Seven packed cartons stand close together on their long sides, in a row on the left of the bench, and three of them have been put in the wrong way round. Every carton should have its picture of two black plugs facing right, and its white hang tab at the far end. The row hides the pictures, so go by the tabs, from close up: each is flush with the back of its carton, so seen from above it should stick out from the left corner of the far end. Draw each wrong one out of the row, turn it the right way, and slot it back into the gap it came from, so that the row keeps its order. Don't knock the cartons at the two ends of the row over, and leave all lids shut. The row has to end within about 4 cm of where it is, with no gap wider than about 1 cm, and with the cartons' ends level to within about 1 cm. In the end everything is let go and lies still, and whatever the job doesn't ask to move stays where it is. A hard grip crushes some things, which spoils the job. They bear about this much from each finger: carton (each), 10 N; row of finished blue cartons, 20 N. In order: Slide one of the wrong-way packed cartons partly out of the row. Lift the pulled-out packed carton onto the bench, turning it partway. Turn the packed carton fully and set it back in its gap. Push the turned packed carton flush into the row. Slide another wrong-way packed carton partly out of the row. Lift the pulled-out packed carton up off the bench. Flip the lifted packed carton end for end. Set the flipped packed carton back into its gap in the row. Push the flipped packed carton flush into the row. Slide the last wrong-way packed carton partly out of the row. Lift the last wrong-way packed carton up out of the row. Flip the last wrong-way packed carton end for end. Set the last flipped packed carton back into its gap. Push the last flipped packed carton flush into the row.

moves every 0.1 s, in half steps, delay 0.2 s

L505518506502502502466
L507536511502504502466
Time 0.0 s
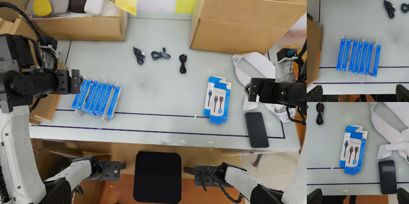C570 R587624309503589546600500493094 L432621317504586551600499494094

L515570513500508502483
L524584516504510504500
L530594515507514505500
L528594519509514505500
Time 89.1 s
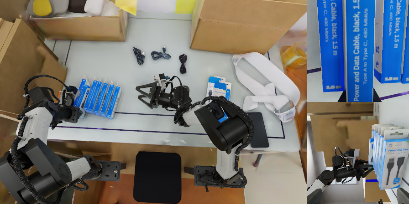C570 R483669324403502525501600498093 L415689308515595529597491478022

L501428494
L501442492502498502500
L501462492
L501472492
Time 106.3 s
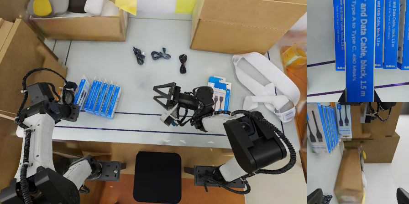C570 R501658319404501526499400502093 L416678308502594534597506478021

L491552509504500504500
L493550509504500504500
L493548509
L493538507504502502500
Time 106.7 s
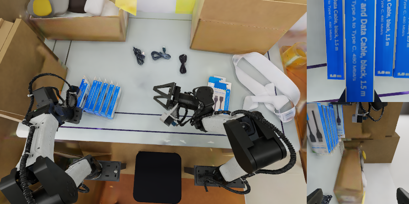C570 R501658319404501526499400502093 L415687308502594533597506478021

L494528505502502502500
L496516504
L500508504
L502506500
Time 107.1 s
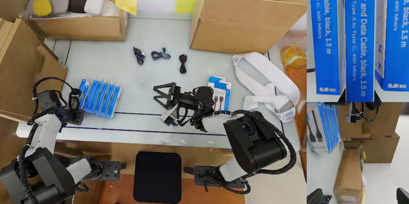C570 R501658319404501526499400502093 L415693308501594533597506479021

L504506498
L504506498
L504504498
hold
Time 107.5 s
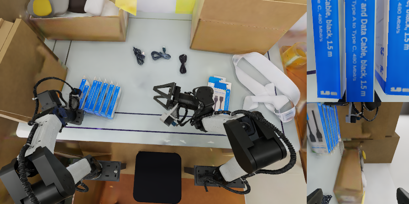C570 R501658319404501526499400502093 L414694308501594534597507478021

hold
hold
hold
L502502500500500498526
L502502500500500498526
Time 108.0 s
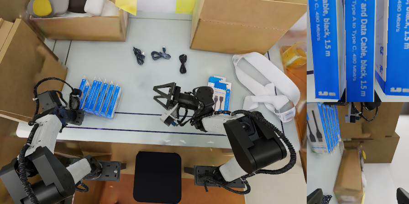C570 R501658319404501526499400502093 L415694308501594534597507478022

L502502500498500500514
hold
hold
hold
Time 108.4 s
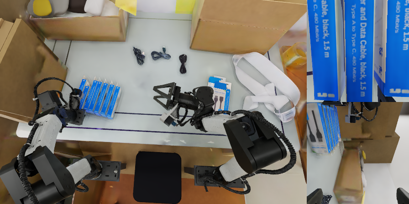C570 R501658319404501526499400502093 L415694308502594534597506478047

L496498484492498501500
L497496472484498502500
L494488458472500505500
L491480451465502507500
L488470455465502511500
L487470453465502511500
L492476459471502509500
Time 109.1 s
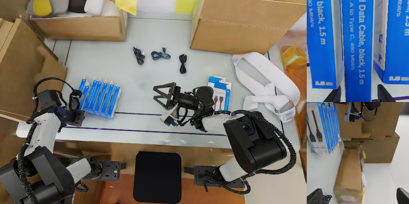C570 R501658319404501526499400502093 L414693305500597526597506478047

L493480469477502506500
L496486478482502504500
L498488484486502503500
L499490486490502503500
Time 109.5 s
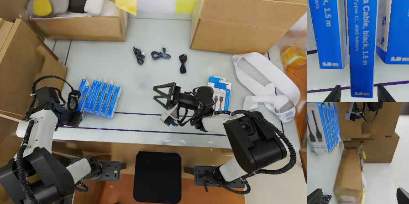C570 R501658319404501526499400502093 L413690301497599516597506477047

L499488490492502503500
L497488492492502503500
L497488492492502503500
L497490494494502503500
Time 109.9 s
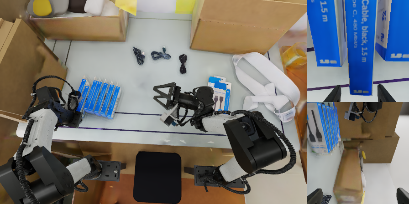C570 R501658319404501526499400502093 L413690300497599514597506477047

L499496492
L501498494
hold
hold
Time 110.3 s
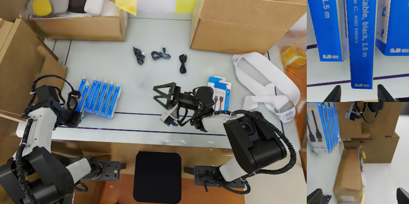C570 R501658319404501526499400502093 L412689300496599511597506476047

hold
hold
L500500502502500500462
L498500502502500500462
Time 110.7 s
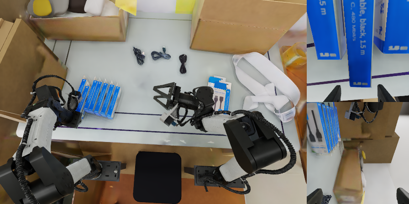C570 R501658319404501526499400502093 L413689299496599510597506476047

L498500502502500500481
hold
hold
hold
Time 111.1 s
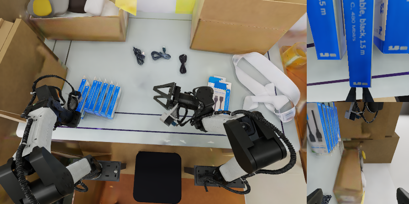C570 R501658319404501526499400502093 L413689299496599510597506475008

L501500510
L502500518502498502500
L505500532
L508500543
L509502549502494500500
L507502548502492500500
L506502538502492500500
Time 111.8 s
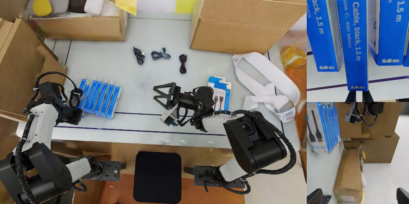C570 R501658319404501526499400502093 L414689303497599510596506473008

L503502532502494502500
L500502522502494502500
L498502516502494502500
L497502512502494502500
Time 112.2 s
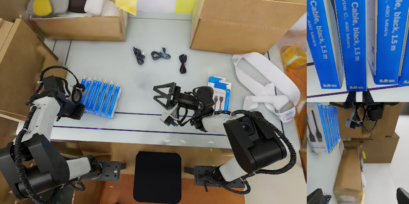C570 R501658319404501526499400502093 L416689308497600510596505473008

L497502510502494502500
L497502510502494502500
L497502510
L499500508
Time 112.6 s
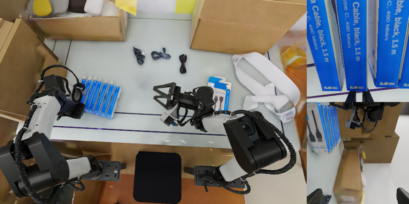C570 R501658319404501526499400502093 L416689308497600509596505473008

L499500506
hold
hold
hold
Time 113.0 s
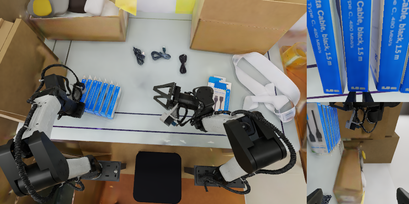C570 R501658319404501526499400502093 L415689309496599510597506475008

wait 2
L500492484498500498500
L501486470496502496500
L501448470498500496500
L503410474
L526400503515498490540
L553412525528498483540
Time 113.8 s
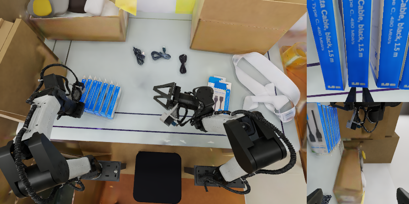C570 R501658319404501526499400502093 L415686309496599511597507476008

L587446532534498475540
L607460544537500468540
L592474535532500473536
L567488524524500478516
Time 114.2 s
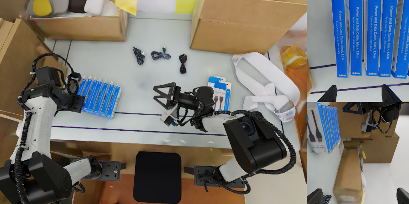C570 R501658319404501526499400502093 L421673315499597526597507477067

L539498508515498485500
L522500502509498489500
L516498498507498491500
L514498495505500493500
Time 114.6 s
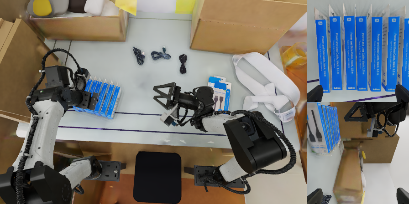C570 R501658319404501526499400501093 L430671320506593535597502477093

L514498495505502493500
L513498493505502493500
L510498495504502496500
L506500497
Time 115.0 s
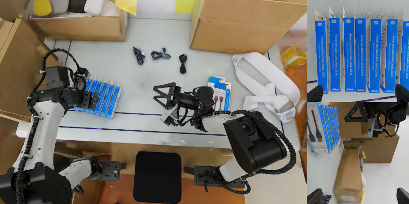C570 R501658319404501526499400501093 L431671320507593537598501478093

hold
hold
hold
hold
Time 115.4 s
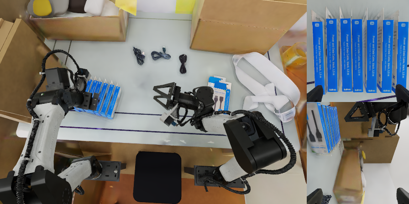C570 R501658319404501526499400501093 L432670319509592538597500477093

hold
hold
hold
hold
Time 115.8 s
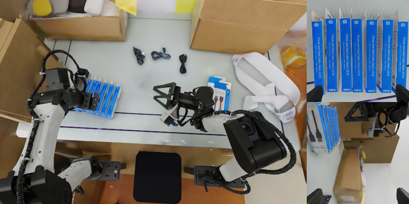C570 R501658319404501526499400501093 L432670319509592538597500477093

hold
hold
hold
hold
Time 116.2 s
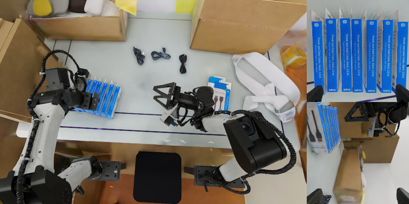C570 R501658319404501526499400501093 L432670319509592538597500477093

hold
hold
hold
hold
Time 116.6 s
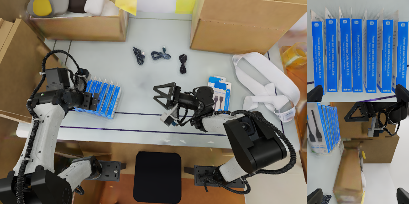C570 R501658319404501526499400501093 L432670319509592538597500477093

done
